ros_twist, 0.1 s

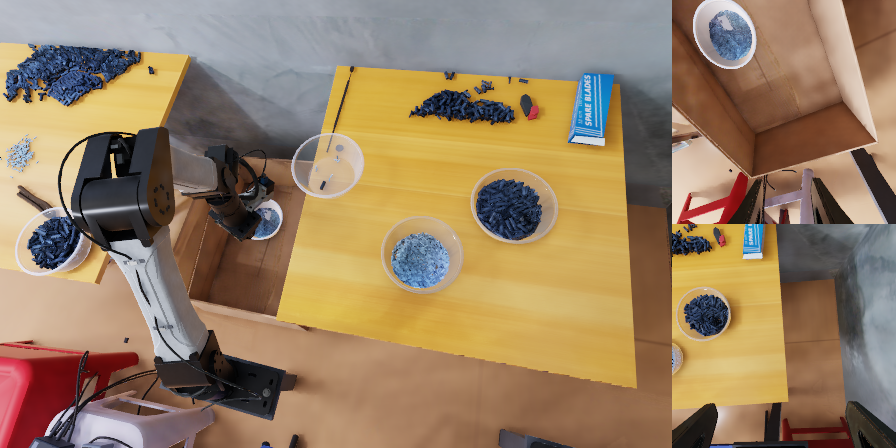R 269 -347 811, 47 0 -88, -2 -100 -1, 92. L 309 410 371, -5 6 -100, -39 -92 -3, 35. Camera 65 20 1221, 33 20 -92, 24 -96 -12

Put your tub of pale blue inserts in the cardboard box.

right_twist: {linear: {x: 0.000, y: 0.000, z: 0.000}, angular: {x: 0.00, y: 0.00, z: 0.00}}
right_gripper: {position: 0.092}
left_twist: {linear: {x: -0.072, y: -0.107, z: 0.203}, angular: {x: -0.17, y: 0.05, z: 0.56}}
left_gripper: {position: 0.036}
